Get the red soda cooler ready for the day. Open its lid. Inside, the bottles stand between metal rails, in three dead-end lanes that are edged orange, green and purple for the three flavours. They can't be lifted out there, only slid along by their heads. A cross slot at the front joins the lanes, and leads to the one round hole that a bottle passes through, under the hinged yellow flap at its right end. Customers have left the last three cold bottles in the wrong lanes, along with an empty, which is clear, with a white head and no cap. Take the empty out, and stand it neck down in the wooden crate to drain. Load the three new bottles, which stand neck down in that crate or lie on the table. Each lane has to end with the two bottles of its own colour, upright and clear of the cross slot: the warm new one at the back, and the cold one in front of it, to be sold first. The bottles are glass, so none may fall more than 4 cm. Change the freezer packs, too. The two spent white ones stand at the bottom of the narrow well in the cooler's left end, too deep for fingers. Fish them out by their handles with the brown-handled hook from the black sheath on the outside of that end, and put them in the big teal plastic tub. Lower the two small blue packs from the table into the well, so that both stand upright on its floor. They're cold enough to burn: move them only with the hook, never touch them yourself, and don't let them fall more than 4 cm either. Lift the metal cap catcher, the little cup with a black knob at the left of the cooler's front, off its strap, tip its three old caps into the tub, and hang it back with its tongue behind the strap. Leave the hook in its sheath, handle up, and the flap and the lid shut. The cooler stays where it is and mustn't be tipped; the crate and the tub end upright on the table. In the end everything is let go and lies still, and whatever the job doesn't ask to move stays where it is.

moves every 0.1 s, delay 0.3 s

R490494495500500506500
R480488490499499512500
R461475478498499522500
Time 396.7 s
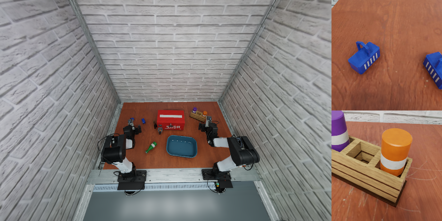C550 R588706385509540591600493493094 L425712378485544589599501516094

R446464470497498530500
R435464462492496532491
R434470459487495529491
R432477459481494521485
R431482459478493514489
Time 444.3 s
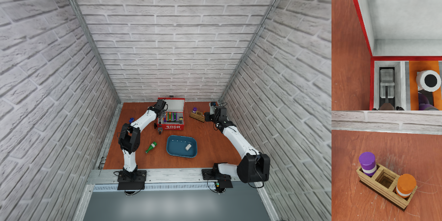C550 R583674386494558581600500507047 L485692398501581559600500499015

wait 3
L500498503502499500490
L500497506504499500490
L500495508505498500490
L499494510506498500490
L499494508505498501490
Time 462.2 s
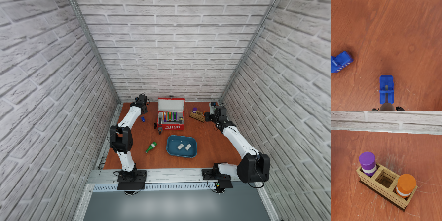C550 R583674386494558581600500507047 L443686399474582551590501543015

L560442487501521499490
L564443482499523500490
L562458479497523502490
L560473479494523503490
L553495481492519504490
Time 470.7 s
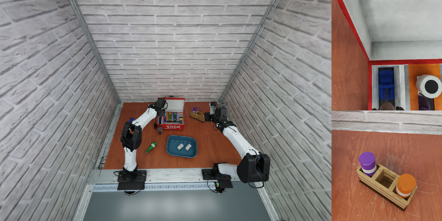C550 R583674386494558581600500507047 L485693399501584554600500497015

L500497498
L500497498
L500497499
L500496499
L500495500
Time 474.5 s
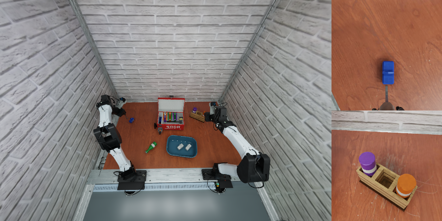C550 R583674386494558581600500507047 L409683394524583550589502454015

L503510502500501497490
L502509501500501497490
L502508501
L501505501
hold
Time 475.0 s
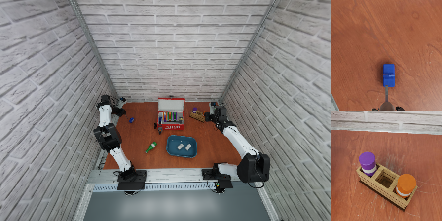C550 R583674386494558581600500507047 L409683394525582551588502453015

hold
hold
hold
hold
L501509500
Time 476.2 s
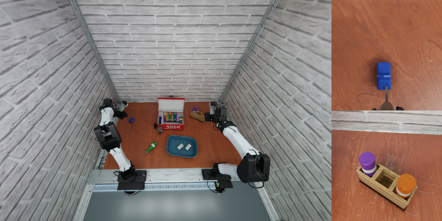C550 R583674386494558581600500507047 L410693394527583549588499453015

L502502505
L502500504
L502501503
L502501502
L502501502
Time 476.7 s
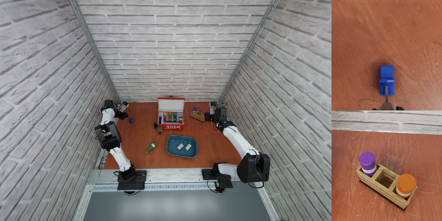C550 R583674386494558581600500507047 L410696396527582551588501452015

hold
hold
hold
hold
L499498502501501501490
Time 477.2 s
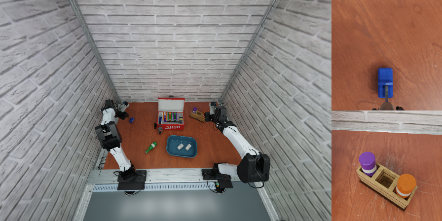C550 R583674386494558581600500507047 L411696396527582551588500453015

L501497504502502500490
L502495506503502499490
L502493508505502499490
L502493507505502499490
L503493506504502499490
L504494504503502498490
L504495503503502498490
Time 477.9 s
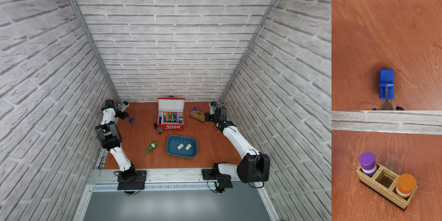C550 R583674386494558581600500507047 L410696397527581552588501453015

L503494503503502498490
L503494503503502498490
L503494502502502498490
L502495502
L501496501
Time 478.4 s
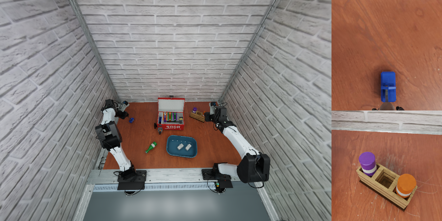C550 R583674386494558581600500507047 L411696398527581553588501452015

L500497501
hold
L501495501498500501490
L502492502496499502490
L504489503495499502490
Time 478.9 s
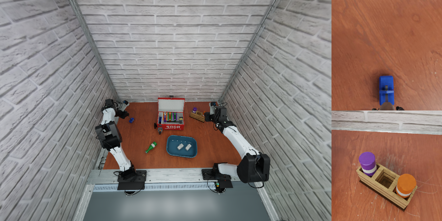C550 R583674386494558581600500507047 L411694399529579554587501451015

L505488501494498503490
L503488498494497502490
L500488495494497502490
L498494494495497501490
L497500494495497501490
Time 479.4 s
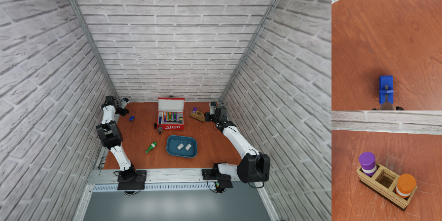C550 R583674386494558581600500507047 L413689401529580553587502450015

L498505494495497501490
L497506495496497501490
L497504497497497501490
L497503498498497501490
L498503498498498501490
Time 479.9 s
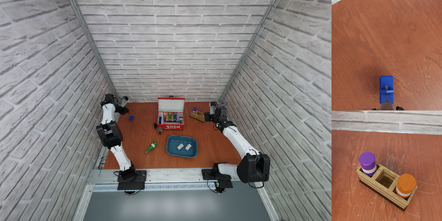C550 R583674386494558581600500507047 L413686401528581551587501451015

L498502498
L499502498
hold
hold
hold
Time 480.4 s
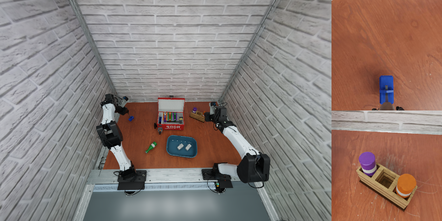C550 R583674386494558581600500507047 L412686400526582550588501452015

hold
L509494498500499500490
L518487496500498500490
L538474492500496500490
L553459488501494500490
L565443484503491500490
L568437482505488500490
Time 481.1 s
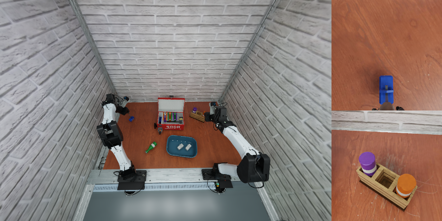C550 R583674386494558581600500507047 L415687400526583549589499454015

L567443479503485499490
L564452477501483499490
L562460477499481499490
L561458479500480500490
L559457480503478500490
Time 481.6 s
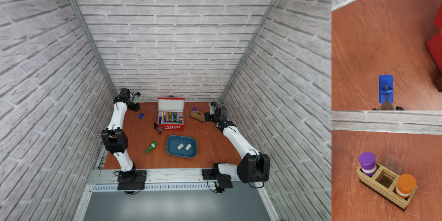C550 R583674386494558581600500507047 L444670396523582552591501458015

L557460480504476499490
L546478483503474499490
L536493488501473500490
L519510496500475501490
L508518502500478502490
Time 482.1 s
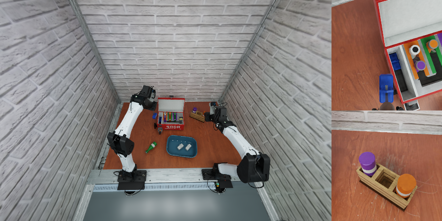C550 R583674386494558581600500507047 L476657388517583554596499471015

L496519504502483501490
L492518506503488501490
L493510507504493501490
L496494507507495499490
L497484508509497498490
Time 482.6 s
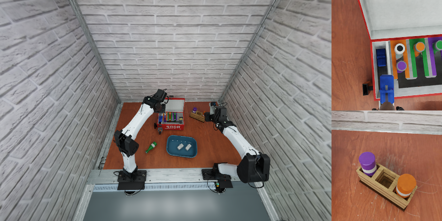C550 R583674386494558581600500507047 L486663384504585553600500492015

L497485505507497499490
L496486504506498499490
L496485503506498500490
L497486502506499499490
L497488501505499499490
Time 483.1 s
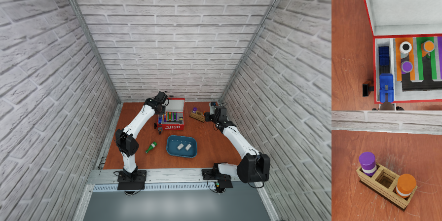C550 R583674386494558581600500507047 L486667385502585552600501496015

L498492500503499499490
L499498501
L501503501
L501504501
L501504500
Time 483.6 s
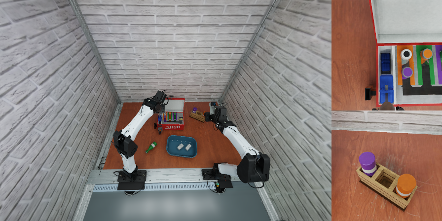C550 R583674386494558581600500507047 L485663386501582558600500497015

L501504500
L501504500
L501504501
L501504500
L501504500
L501504501
L502509500
L503513499
L502516499
L502517499
L501513501
L500508502503499499490
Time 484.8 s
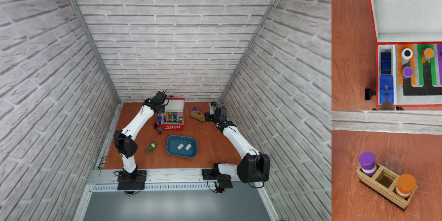C550 R583674386494558581600500507047 L485665386501583556600501498015

L500501502504499498490
L500495502504499498490
L500491501504500498490
L499490500504500498490
L499490500504500498490
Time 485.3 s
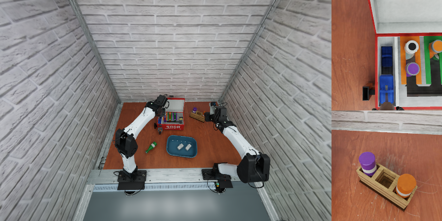C550 R583674386494558581600500507047 L485674385499584554600502498015

L499491499503500499490
L498491498503500499490
L498491498
L499493499
L500497500
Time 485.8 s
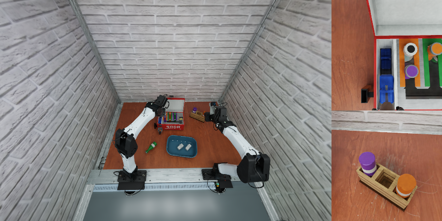C550 R583674386494558581600500507047 L486673386500584555600501498015

hold
L500502500
L501502500
L501502500
L501502500
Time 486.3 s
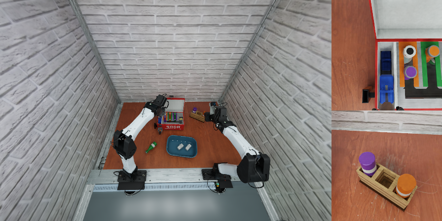C550 R583674386494558581600500507047 L485671386501582557600500498015

L500502501
L500502501
L500502501
L500502501
L500502501
L500509501
L500516501
L499528502
L499535502
L499535504
L500531506503500498490
L502522507504500497490
L503516506504500497490
L503510506504500497490
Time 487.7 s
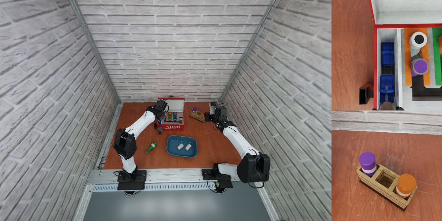C550 R583674386494558581600500507047 L485684384499584554600503498015

L503509504504500498490
L501506502
L500503501
hold
hold
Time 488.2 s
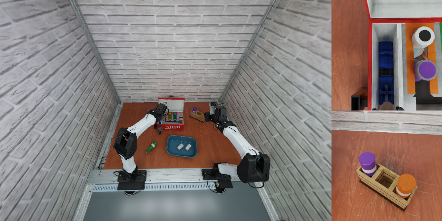C550 R583674386494558581600500507047 L485692385500583556600501498015

L498500499
L498500499
L498500499
L498498499
L499498499
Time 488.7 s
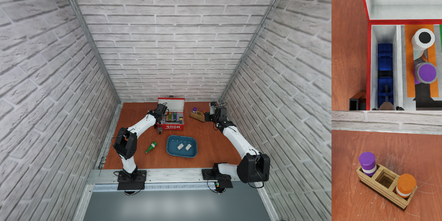C550 R583674386494558581600500507047 L486692386500582557600501498015

L499497499
L499497500
L499497500
hold
hold
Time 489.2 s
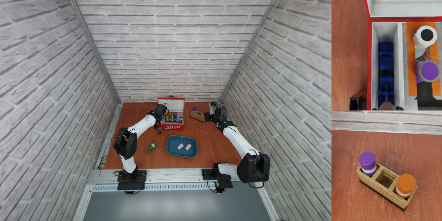C550 R583674386494558581600500507047 L485693386500582557600501498015

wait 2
L500502496497501500490
L500503493495502500490
L500504489493502500490
L501504487492503500490
L501502490494502500490
L502500493496502499490
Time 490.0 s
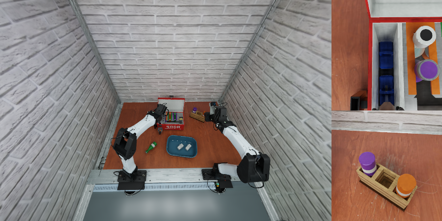C550 R583674386494558581600500507047 L485692385500583556600501498015

L503497496497502499490
L503497497498502499490
L503497498
L503497498
L503497498
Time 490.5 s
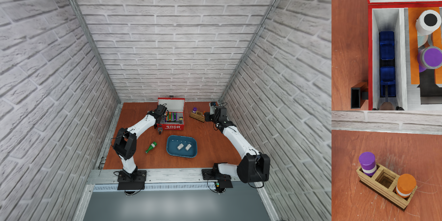C550 R583674386494558581600500507047 L485694382500585552600502497015

L503497499
L502497501
L501498502
hold
hold
hold
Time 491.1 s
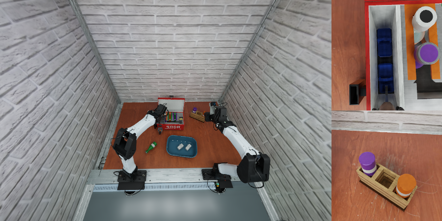C550 R583674386494558581600500507047 L485693382502586551600501496015

hold
L500490500
L500479500
L499461500
L498449498
L496448495
L495454492497499502490
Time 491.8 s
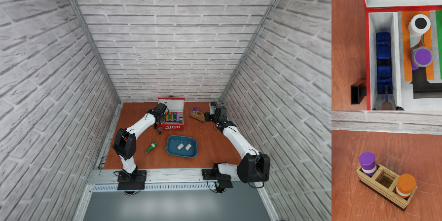C550 R583674386494558581600500507047 L486688383502586552600500495015

L492476490496499503490
L491495491496498504490
L484516492497497505490
L478521495500496504490
L469529496501496503490
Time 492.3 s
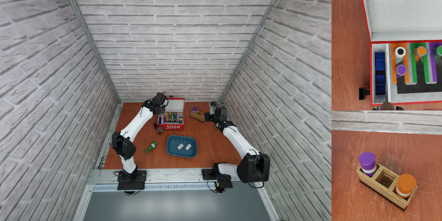C550 R583674386494558581600500507047 L486664384506582558600497495015

L464529500503497502490
L471528504504499501490
L482527505504501500490
L495525506504503499490
L501524506503502498490
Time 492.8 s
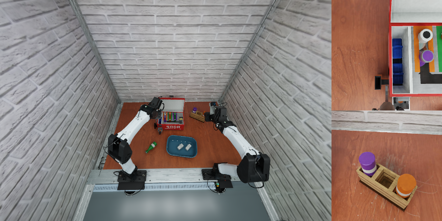C550 R583674386494558581600500507047 L476674380499584554600501499015

L503515505503502498490
L503507505503501498490
L502503504503501498490
L501503502
L500505500
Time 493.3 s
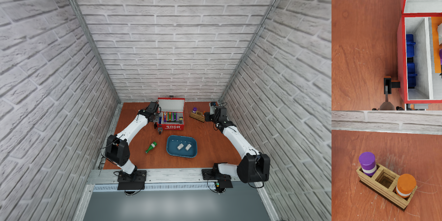C550 R583674386494558581600500507047 L473683380500583555600502498015

L499504499
L498503500
L499501500
hold
hold
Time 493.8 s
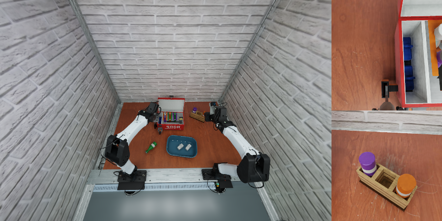C550 R583674386494558581600500507047 L474683381501582557600500497015

hold
hold
L500505500
L500508500
L500512500
L500513501
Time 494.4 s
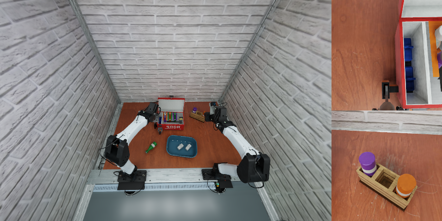C550 R583674386494558581600500507047 L473683381502582557600500497015

L500514502
L501514503
L501522503
L501529503
L501530503
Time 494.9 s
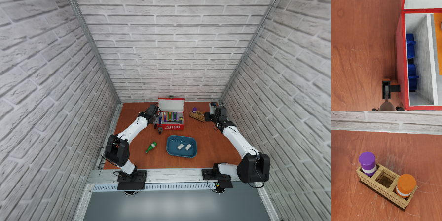C550 R583674386494558581600500507047 L473688380502583556600500497015

L501527504
L501519504
L501514504
L501511504
L501511503
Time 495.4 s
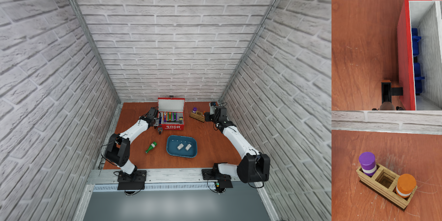C550 R583674386494558581600500507047 L473696380502582558600500497015

L500512502497499502490
L500510501497499502490
L500506501
hold
hold
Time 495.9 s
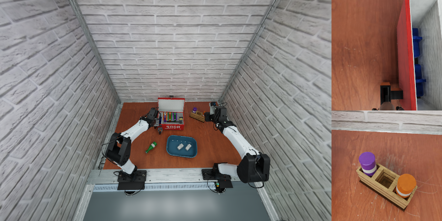C550 R583674386494558581600500507047 L473699381502582557600500497015

hold
L499499501500500500527
L499499500500500500527
L499499500500500500522
hold
hold
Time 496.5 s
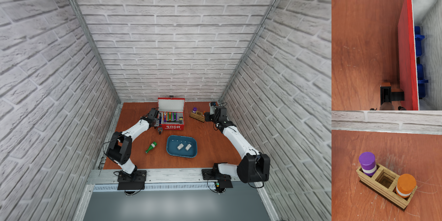C550 R583674386494558581600500507047 L473699381501582557600500497029

hold
L501489493
L501479486
L503471484502501501500
L505463486505502502500
L515459496510505505500
L521461504512507508500
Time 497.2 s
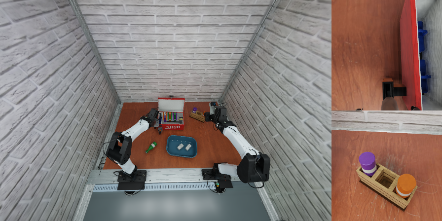C550 R583674386494558581600500507047 L473699379500584555600502497040

L528471512512506506500
L531480518511504504500
L538498528509499499500
L546511535508496495500
L543515533507494492500
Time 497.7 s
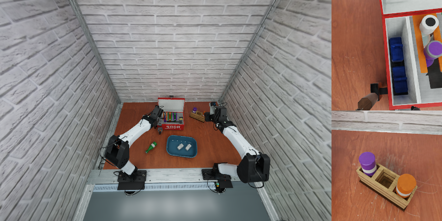C550 R583674386494558581600500507047 L481686380500577564599507491040

L535512529507493490500
L520510524507494491500
L511511522506495492500
L506515518505496494500
L504518515504498496500
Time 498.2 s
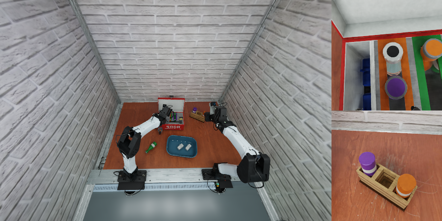C550 R583674386494558581600500507047 L495694390500574567600506493040

L501514510503498497500
L499510505502499498500
L500507502
L500506500
L499506500
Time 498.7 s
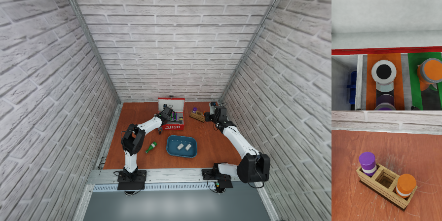C550 R583674386494558581600500507047 L497698395501571570600502496040

L499507499
L499506499
L499504500
hold
hold
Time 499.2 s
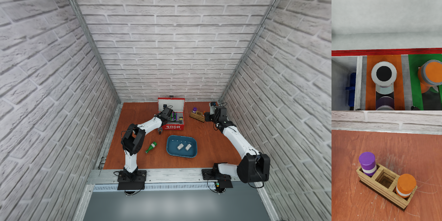C550 R583674386494558581600500507047 L497699396502571571600501497040

hold
L501502499
L501502499499500500460
L501501499499500500460
L501500499500500500479
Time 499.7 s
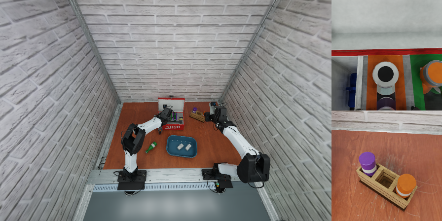C550 R583674386494558581600500507047 L497699396502570571600500497040

L501500499500500500479
L500500499500500500479
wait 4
L500497496
L501493493
L500494482
L498494471
L498494466
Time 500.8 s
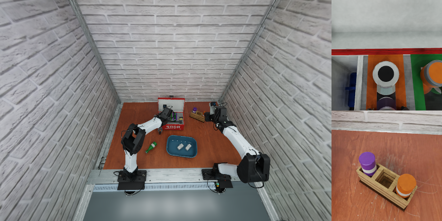C550 R583674386494558581600500507047 L497699396502570571600500498023

L499495468
L498494480
L498494488
L498494492
L498494493
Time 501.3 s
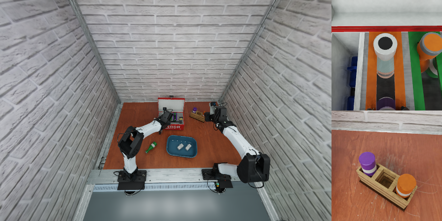C550 R583674386494558581600500507047 L497699388501570571600500498023

L498494493
L498494493
L499494494
L499494497
L500494500
L501494502
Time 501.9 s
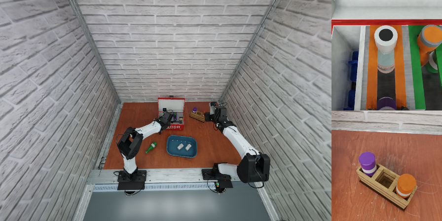C550 R583674386494558581600500507047 L497699386501571571600500498023

L501494502
L501495502
L501495502
L501495502
L501495502
L501495502
L501496502
L501497502
L501498502
